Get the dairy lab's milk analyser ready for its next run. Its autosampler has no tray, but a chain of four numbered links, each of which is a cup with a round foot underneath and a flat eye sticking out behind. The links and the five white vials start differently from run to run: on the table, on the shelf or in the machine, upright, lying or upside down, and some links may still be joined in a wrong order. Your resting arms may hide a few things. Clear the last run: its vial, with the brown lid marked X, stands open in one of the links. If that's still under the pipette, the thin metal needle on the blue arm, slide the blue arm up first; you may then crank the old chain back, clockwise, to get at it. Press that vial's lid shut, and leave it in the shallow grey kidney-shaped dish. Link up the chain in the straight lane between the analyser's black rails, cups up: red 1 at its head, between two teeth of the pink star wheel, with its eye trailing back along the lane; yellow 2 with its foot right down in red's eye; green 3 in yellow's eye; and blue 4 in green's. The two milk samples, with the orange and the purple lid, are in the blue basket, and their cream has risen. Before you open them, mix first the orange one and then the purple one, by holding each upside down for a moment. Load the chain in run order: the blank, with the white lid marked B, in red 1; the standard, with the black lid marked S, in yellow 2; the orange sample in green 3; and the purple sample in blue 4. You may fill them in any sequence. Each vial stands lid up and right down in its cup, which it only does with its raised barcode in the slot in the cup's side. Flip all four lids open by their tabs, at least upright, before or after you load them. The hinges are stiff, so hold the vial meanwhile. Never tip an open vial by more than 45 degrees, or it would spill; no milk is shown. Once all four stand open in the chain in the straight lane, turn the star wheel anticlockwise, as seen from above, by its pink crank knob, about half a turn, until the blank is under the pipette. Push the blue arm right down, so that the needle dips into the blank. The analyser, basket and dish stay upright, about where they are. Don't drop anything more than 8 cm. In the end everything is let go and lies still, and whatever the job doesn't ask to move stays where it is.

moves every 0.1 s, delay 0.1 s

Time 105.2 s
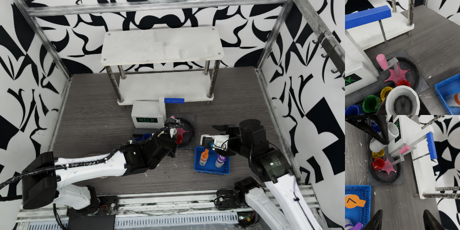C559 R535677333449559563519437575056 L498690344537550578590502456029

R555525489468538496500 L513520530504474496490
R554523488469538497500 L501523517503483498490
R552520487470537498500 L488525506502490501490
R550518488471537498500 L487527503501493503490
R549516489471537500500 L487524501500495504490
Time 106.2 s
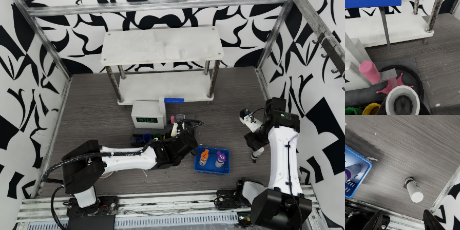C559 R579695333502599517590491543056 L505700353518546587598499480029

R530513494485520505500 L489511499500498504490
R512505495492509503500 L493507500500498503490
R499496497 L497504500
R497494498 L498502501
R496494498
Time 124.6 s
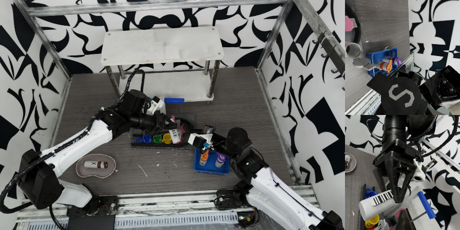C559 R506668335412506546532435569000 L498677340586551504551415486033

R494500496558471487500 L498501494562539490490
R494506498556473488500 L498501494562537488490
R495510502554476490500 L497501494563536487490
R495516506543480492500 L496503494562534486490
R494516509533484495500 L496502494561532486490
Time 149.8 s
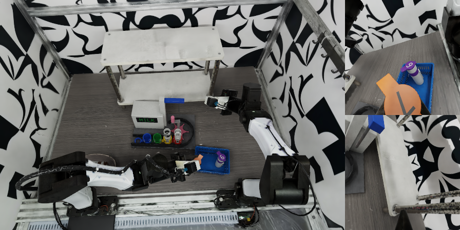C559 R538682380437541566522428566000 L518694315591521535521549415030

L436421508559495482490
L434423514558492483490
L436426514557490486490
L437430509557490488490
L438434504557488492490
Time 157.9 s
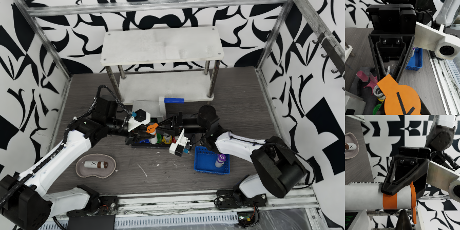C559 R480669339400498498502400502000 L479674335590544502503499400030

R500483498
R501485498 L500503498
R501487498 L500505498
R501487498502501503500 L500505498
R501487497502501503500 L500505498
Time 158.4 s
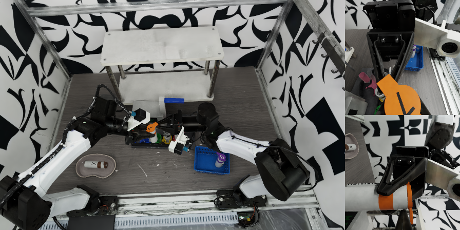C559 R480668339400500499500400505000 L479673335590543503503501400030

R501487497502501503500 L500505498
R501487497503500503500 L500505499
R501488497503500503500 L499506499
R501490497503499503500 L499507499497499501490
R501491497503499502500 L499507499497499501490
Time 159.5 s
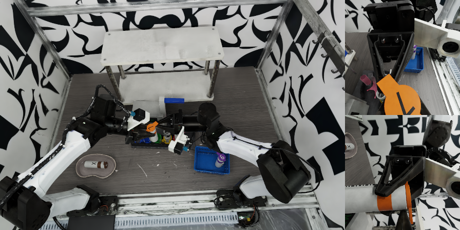C559 R480666339400500500500400506000 L479672335591541503502503400030

R491496482499495499500 L498509499496499503490
R488497478498494497500 L498511501496498503490
R484497475497493497500 L499512502497498504490
R481497472498492497500 L500512504498498504490
R478500470498490496500 L502511507499498503490
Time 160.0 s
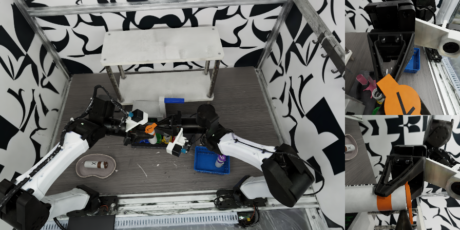C559 R479666337400502503499400508000 L478671333591540501501499400030

R476502468497489496500 L504509508501498503490
R474504465498488496500 L506507509503499502490
R472503461499487497500 L508505509504499501490
R475500460500485498500 L509503510505500500490
R479498460500482499500 L509502513507499500490
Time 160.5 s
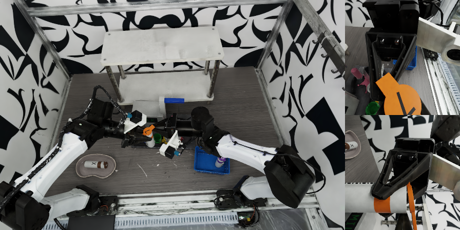C559 R475668337401507510494401512000 L476673331591542499502493400030

R482497461501480500500 L509501516508498500490
R483496461501480500500 L509500516508499500490
R489491472501483502500 L509499516508499499490
R494486484502486502500 L510499516508499499490
R505479487504487504500 L510499516508499499490
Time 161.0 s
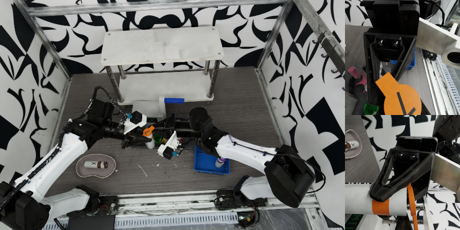C559 R474668337401508511493401513000 L476673331590543499502493400030

R516472489505487506500 L509500515508499500490
R526467486508487508500 L507502512505498501490
R534463486510489509500 L503505510503497503490
R526470485509490508500 L499510509500496504490
R515480487506492506500 L497515506496496506490
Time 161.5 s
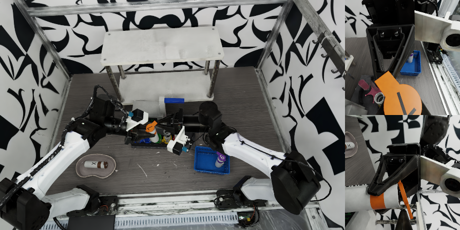C559 R482661337400503506498400509000 L480669334593537501499504400030

R505490490504494504500 L496519504494495507490
R502507498498497499500 L499509502497498504490
R499525506492500494500 L501493502
R498531509489501492500 L503487502504501497490
R498531510489501492500 L503486502504501496490
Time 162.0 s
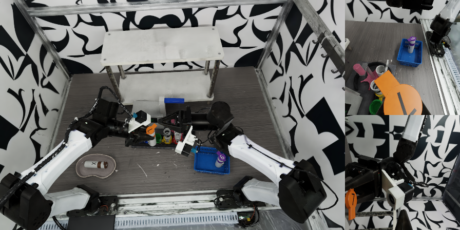C559 R485649332400491497509401494000 L478678335588547502505495400030

R498529509489501492500 L503486502504501496490
R499523506491501494500 L503487502504501496490
R501515503494501496500 L503488501504501496490
R501508501497501498500 L502491499503501497490
R500503501 L501494498
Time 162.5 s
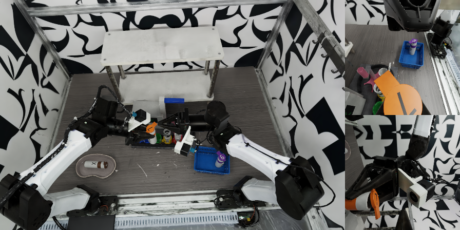C559 R484656333400497498503400503000 L478675336589545504505498400030

L501497498
R500498500
R500498500
R500498501
R500498500
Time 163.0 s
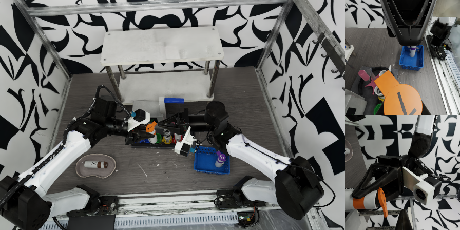C559 R485657334400498499502400505000 L479674335590543504504499400030

R500498500
R500498500
hold
R500498500
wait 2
R500498500
hold
R504510505501499500500
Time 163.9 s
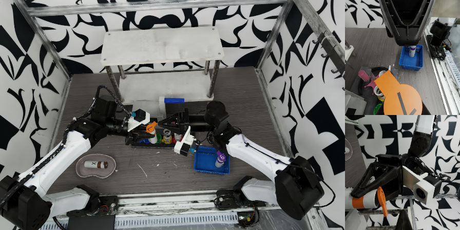C559 R485657334400498499502400504000 L479674335590543503504499400030

R508522510502499500500
R503533513
R496534510
R493521505503497500500
R489506501505497501500
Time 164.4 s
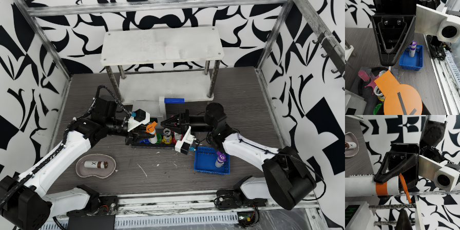C559 R486667339400500502500400507000 L479674335590543503504499400030

R485498499505497502500
R482497500504497501500
R484496502503498501500
R490493503503500501500
R494493502503500501500
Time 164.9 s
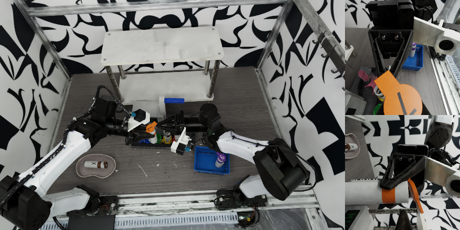C559 R481669339400499499501400505000 L479674335590543503504499400030

R496491501503500501500
R496488501503499501500
R496484500503499501500
R496482499503499501500
R497486498
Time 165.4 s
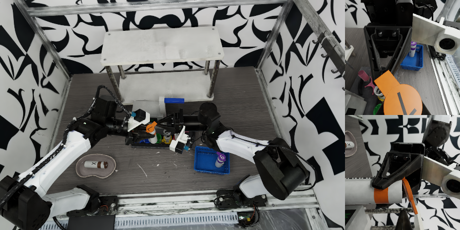C559 R481667340400498499502400504000 L479674335590543503504499400030

R497489497
R497492497
R497492497
R497492498
R497492498
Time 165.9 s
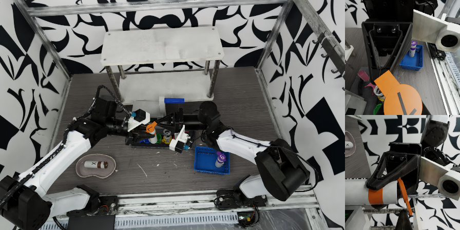C559 R480666340400498499501400504000 L479674335590543503504499400030

R498492498
R499492498
R499492498
R500493498
R500494498 L499502500
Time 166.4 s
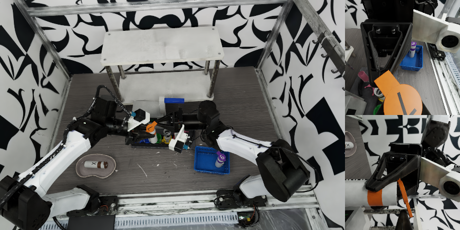C559 R480665340400499499500400504000 L479674335590543503504499400030

R500495499 L499503500
R500495499 L499503500
R500495499 L499503500
R500495499 L499503500
R500495499 L499503500
R500495499 L499503500
R500496499 L499503500
R500496500 L499503500
R500496500 L499503500
R500497500 L499504500
R500497500 L499504500
R500497500 L499504500
R500497500 L499504500
R500498500 L499504500
R497497493500498500500 L499504500
R495496487500497500500 L499503499
R492496481499495499500 L499503499
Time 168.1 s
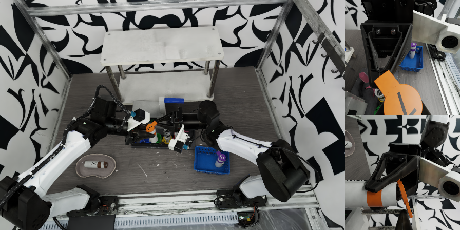C559 R480665340400499499501400503000 L479673335591542503503500400030

R491496476499494499500 L499504500
R489497474498493498500 L500506502
R486498472497492497500 L500507503
R483500469497491496500 L500507505
R480502466497489496500 L501507507
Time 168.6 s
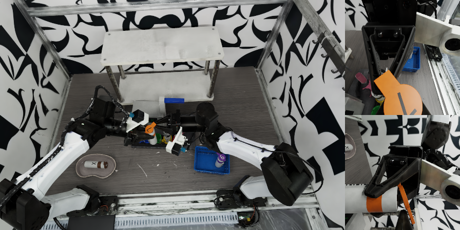C559 R478664337400500501500400505000 L478672333591541502502499400030

R478506464496488495500 L503506508
R477511462495487494500 L505503509
R475514459495486494500 L507502510504500500490
R474515455496484495500 L507501513505499500490
R479513456497483496500 L506501516506498500490
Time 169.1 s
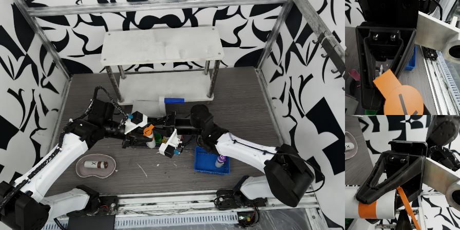C559 R474665336400505507496400509000 L477673330591542498501494400030

R482512457497481496500 L507500518507497500490
R484511457497480497500 L507499520508497499490
R486510459497480497500 L507498521508496499490
R492505472498483498500 L507498521509496499490
R498500485498487499500 L507498521509496499490
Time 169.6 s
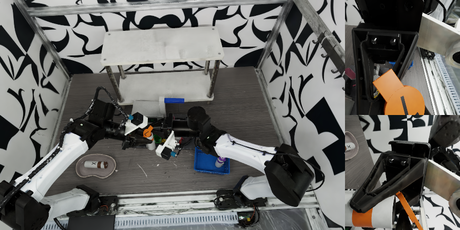C559 R472666335401506509494401509000 L477674329590543497500492400030

R507494490500488501500 L507498521509496499490
R514491492501489502500 L506498519508497499490
R516490492502490503500 L504501516505496500490
R517487489503490504500 L501503513503496501490
R517488487503491504500 L500502511502496501490
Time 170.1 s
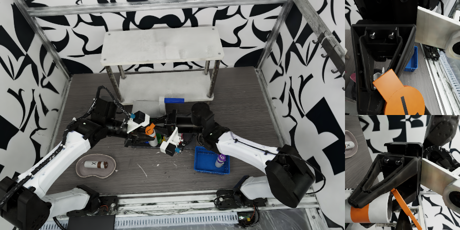C559 R476663338400505507495400509000 L479673332591541499500498400030

R516491486503492503500 L499504509500496502490
R515493486503492503500 L499505507499496503490
R513495485503492503500 L498506506498496503490
R512496485502492503500 L498506505498497503490
R511499486502493502500 L498505505498497502490
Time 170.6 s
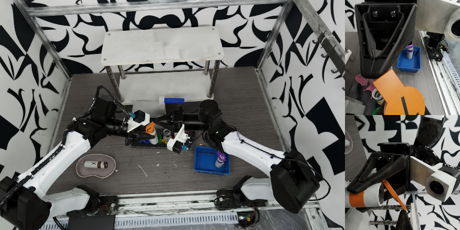C559 R481657337400499504501400502000 L479674334590543502502500400030

R510515494496496497500 L501495502
R507530503491498494500 L502488500503501496490
R504536508488500492500 L503487500504502495490
R502538508487501491500 L503487500504502495490
R501540508486501490500 L503488499504502496490
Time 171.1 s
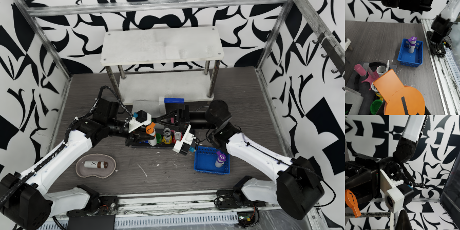C559 R484648332401490496510401491000 L478677335588547503505496400030

R501541508486501490500 L502490498503502496490
R501541509486501490500 L502492498501502497490
R500538508486502491500 L501495499
R499530506488501492500 L501498499
R499520504492501495500
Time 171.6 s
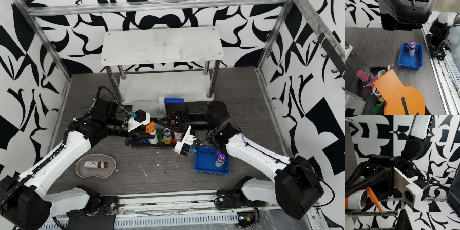C559 R484654333400495497506400497000 L479674335590543503504499400030

R499511503495501497500
R500506502497501498500
R500502502
hold
R500498501
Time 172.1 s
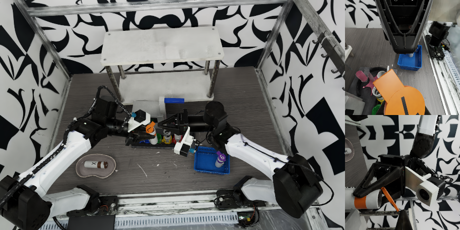C559 R484659334400499498501400504000 L479674335590543502503499400030

R500497501
R500497500
R500497500
R500497500
R500497500
R500497499
R500497499
R500497500
R500497500
R500497500
R500497500
R500497500
R500510508500500499500
R501523516499500496500
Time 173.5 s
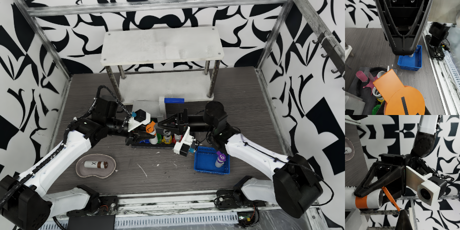C559 R484659334400499499501400504000 L479674335590543502503499400030

R501525516498500496500
R493518508499498497500
R485506499501497499500
R482500496502497500500
R481498496
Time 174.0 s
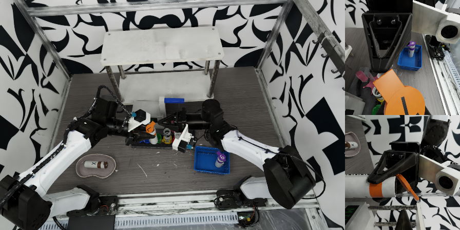C559 R483665339400503500497400506000 L479674335590543502503499400030

R487498497
R491498498
R494492496502499501500 L499504501499499502490
R495485494504498503500 L498508502498498503490
R495479492505497504500 L497512503497497504490
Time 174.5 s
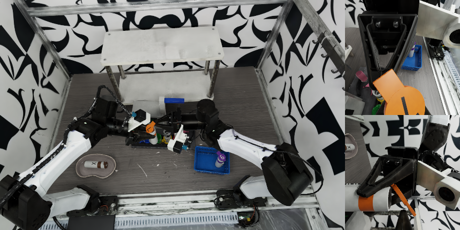C559 R479663338400502499498400505000 L479674335590543502503498400030

R495474490506496505500 L496516503496497505490
R495475490506496505500 L496516503496497505490
R496476490506496505500 L497516502496497505490
R496477489507496505500 L497517501496497506490
R496477489507496505500 L497517501496497506490
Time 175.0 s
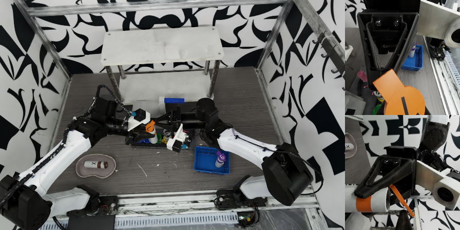C559 R479663339400502499498400505000 L479674335590543503504499400030

R496477489507496505500 L497518502496497506490
R496477489507496505500 L496517502496497505490
R497477489507496505500 L497517501496497505490
R497478489507496505500 L497517501496497505490
R497478489507496506500 L497517501496497505490
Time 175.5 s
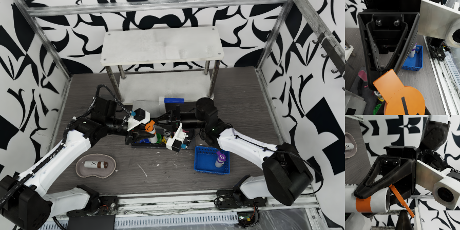C559 R478662339400503500497400506000 L479674335590543503504499400030

R498478489507496506500 L497517501496497505490
R498475484507495506500 L498517501496497505490
R499472479508494506500 L498516502497497505490
R499470474507493506500 L498516503497497505490
R499467470507491506500 L498516504497497505490
R497469466507490506500 L498516506498496506490
R495471464507488506500 L497517508499495506490
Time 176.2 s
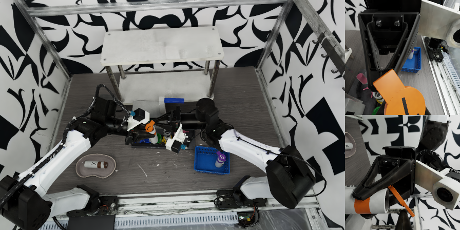C559 R479661338400503502497400506000 L479672335591541501502498400030

R491475462506487505500 L497517510499494506490
R488480460505486504500 L497516511500494506490
R486485459504485503500 L498515512500494506490
R485490460503485503500 L499514512501494505490
R485497462502485502500 L499511513502494505490
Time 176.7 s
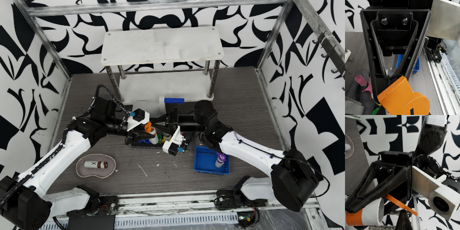C559 R476659335400503503497400505000 L479672334591540500501498400030

R485502465500485500500 L499509515503494504490
R486506468499486499500 L500507515504494503490
R485509469498486499500 L501504515505495502490
R486510472498487499500 L501504513505495502490
R487510475498488499500 L500504512505496502490
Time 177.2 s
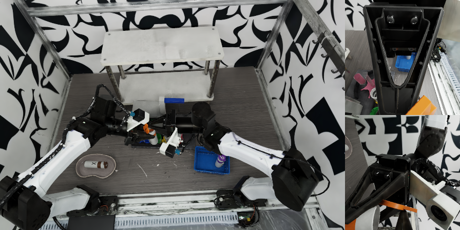C559 R474658334400503505497400505000 L479672334591541500501497400030

R487510477498489499500 L501504510504496502490
R489511479498490498500 L501504507504497502490
R490510482498492498500 L502503505503499501490
R490510483498493498500 L502503503503499501490
R490510483498493498500 L502503503503499501490
